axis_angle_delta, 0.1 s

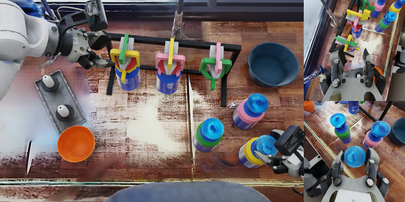R 354 -283 136, 60 59 -55, 70 -71 0, 64. L 558 133 261, 20 -72 -67, -96 -27 0, 51. Camera 166 20 893, 38 0 -92, 0 -100 0

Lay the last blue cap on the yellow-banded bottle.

right position: 0.0 -0.1 -0.6; rotation: -0.14 0.93 -0.33 0.4; gripper: 5.4
left rotation: 0.23 -0.89 0.40 0.1; gripper: 5.0
